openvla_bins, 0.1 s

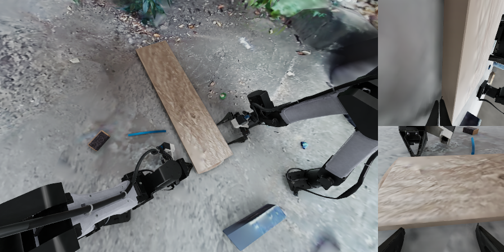R 152 31 664, -88 44 18, -38 -88 29, 88. L 3 157 607, 63 -8 78, 63 -54 -56, 0. Camera 632, 8 -35 -93

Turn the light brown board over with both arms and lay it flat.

128 128 128 128 127 128 245 128 128 128 128 128 128 0
